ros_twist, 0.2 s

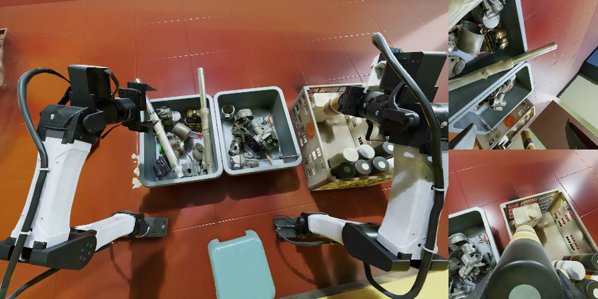R 319 -350 399, 68 -25 -69, -27 -96 8, 56. L 338 208 325, 61 -41 -68, 73 -4 68, 87. Camera 6 4 818, 37 -2 -93, 1 -100 2

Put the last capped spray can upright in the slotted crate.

right_twist: {linear: {x: 0.009, y: -0.061, z: -0.056}, angular: {x: 0.03, y: 0.18, z: -0.10}}
right_gripper: {position: 0.016}
left_twist: {linear: {x: -0.018, y: 0.069, z: 0.012}, angular: {x: 0.06, y: -0.12, z: 0.15}}
left_gripper: {position: 0.088}
